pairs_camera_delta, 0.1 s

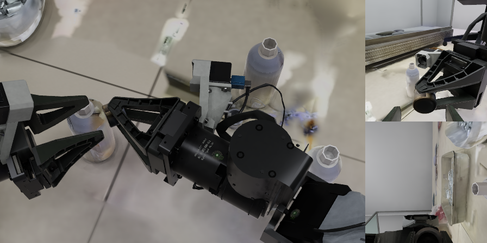R -70 -10 578, -85 -46 26, 4 43 90, 26. L -107 -1 563, 91 -37 18, 41 82 -40, 45. Camera 751, 0 -42 -91

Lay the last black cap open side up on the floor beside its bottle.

R: position x=+1 y=+8 z=+19 rotation rx=+6.4 ry=+6.0 rz=-4.5 grip=-26 | L: position x=-24 y=+16 z=-7 rotation rx=-0.8 ry=+1.5 rz=+3.5 grip=+8
